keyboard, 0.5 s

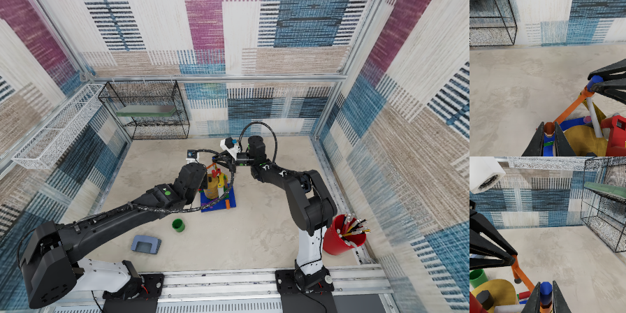R -88 585 454, -99 8 7, 7 1 100, 11. L -150 593 401, 3 52 85, 100 0 -4, 10. Camera 794, -1 78 62, 100 1 0

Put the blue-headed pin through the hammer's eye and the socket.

R> f1 w1 z15 L> d1 z12
